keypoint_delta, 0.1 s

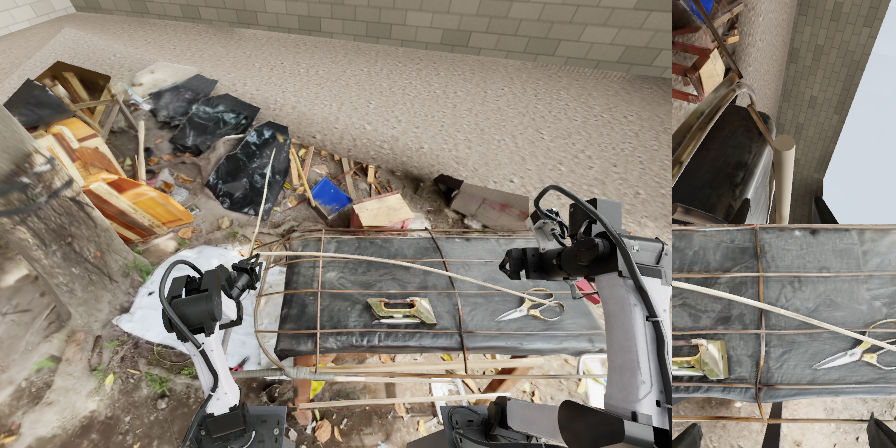R 423 569 349, -1 88 47, 100 2 -1, 92. L -272 835 543, 31 23 92, -8 -96 26, 31. Camera 872, -1 76 64, 100 1 0

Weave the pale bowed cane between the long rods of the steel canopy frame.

L499499502502502498502494501
